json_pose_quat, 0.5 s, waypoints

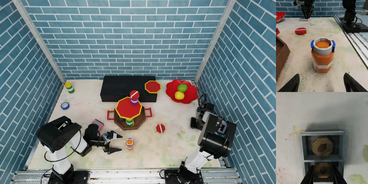R 293 -453 21, 25 -6 -97, -25 -97 -1, 29. L 174 42 53, -1 -96 -27, -100 0 1, 74. Camera -120 -52 890, 64 -2 -77, -1 -100 1
{"right": {"position": [0.293, -0.453, 0.021], "rotation": [0.012, 0.984, -0.128, 0.127], "gripper": 0.029}, "left": {"position": [0.174, 0.042, 0.053], "rotation": [0.431, 0.566, -0.562, 0.422], "gripper": 0.074}}

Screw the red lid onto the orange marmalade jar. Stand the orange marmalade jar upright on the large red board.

{"right": {"position": [0.293, -0.452, 0.021], "rotation": [0.011, 0.984, -0.122, 0.126], "gripper": 0.044}, "left": {"position": [0.174, 0.042, 0.054], "rotation": [0.431, 0.565, -0.563, 0.421]}}
